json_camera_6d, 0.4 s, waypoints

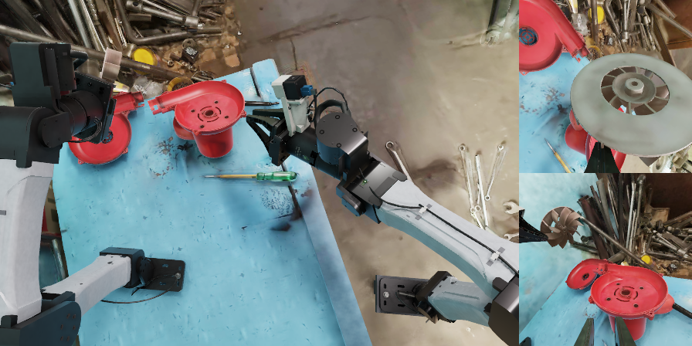R -8 -100 662, -80 -47 38, 60 -58 55, 18. L -273 -130 658, 2 -34 94, 34 -88 -32, 2. Camera 881, -4 -24 -97
{"right": {"position": [-0.008, -0.100, 0.662], "rotation": [0.037, -0.671, -0.740, 0.601, -0.577, 0.553], "gripper": 0.018}, "left": {"position": [-0.273, -0.130, 0.658], "rotation": [-0.939, -0.330, -0.098, 0.344, -0.882, -0.322], "gripper": 0.002}}

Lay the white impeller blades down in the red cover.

{"right": {"position": [0.026, -0.102, 0.645], "rotation": [-0.157, -0.604, -0.781, 0.615, -0.679, 0.401], "gripper": 0.018}, "left": {"position": [-0.322, -0.105, 0.713], "rotation": [-0.807, -0.408, -0.426, 0.493, -0.864, -0.107], "gripper": 0.000}}
